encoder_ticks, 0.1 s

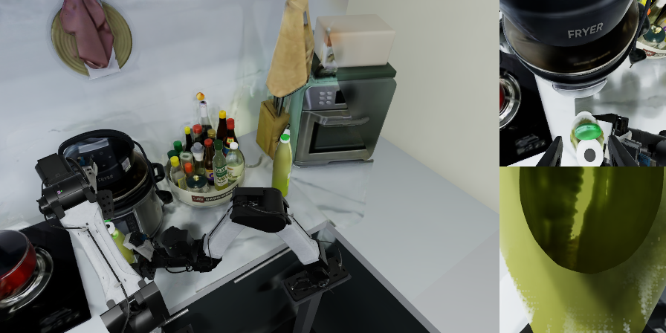R joints 65 121 60 54 2 0, 243 262 128, 45 88 -14, 89 -45 0, 58. L joints 14 70 94 -80 16 23, 266 266 330, 58 -14 -80, -24 -97 0, 43. Camera -370 167 973, 65 -32 -68, -44 -90 0
2793,3430,2725,2657,2074,2049,58,2205,2849,3121,1133,2233,2305,43

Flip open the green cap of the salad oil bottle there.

2791,3431,2724,2666,2080,2074,70,2286,2776,3139,1074,2319,2372,83
